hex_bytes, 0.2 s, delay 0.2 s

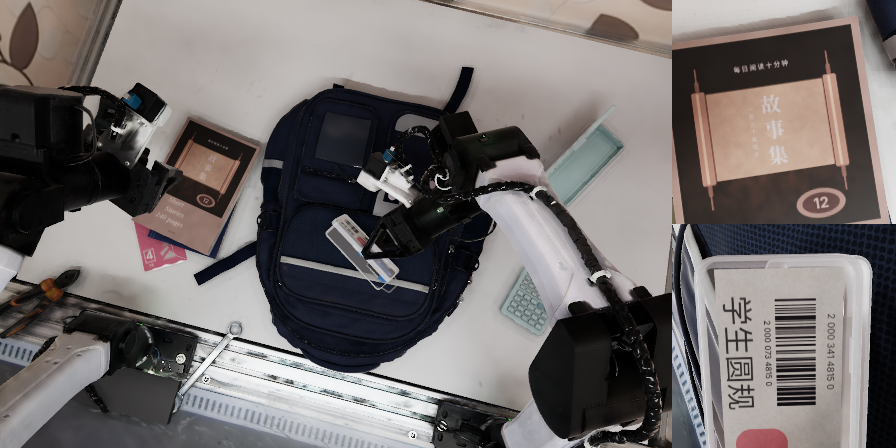R 61 644 75, -69 63 -36, 50 77 40, 40. L -248 581 181, 28 87 40, 83 -1 -56, 53. Camera 749, 0 99 17, 100 0 0

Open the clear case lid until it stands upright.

8067FD8027FA8037FB9978008008008008008006C8
